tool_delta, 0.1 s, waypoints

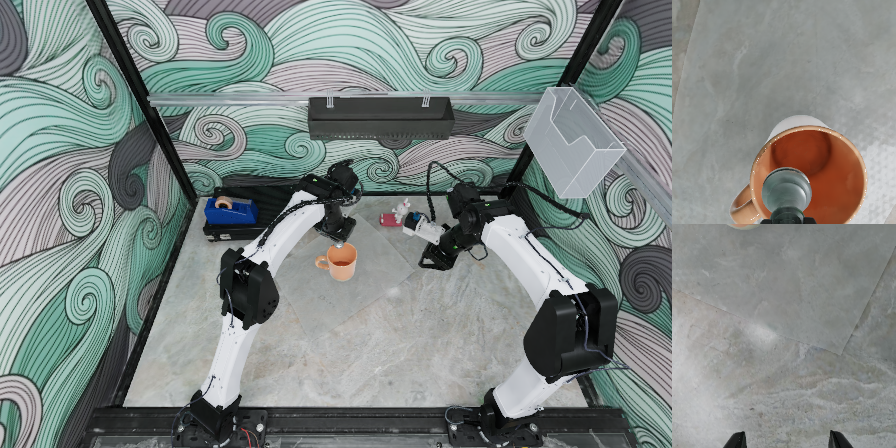R 221 699 474, -36 91 21, 52 1 85, 37. L -3 712 557, 14 96 26, 85 2 -52, 15. Camera 876, -1 76 64, 100 1 0

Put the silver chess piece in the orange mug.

R501499501500501499501 L501506500498500502485
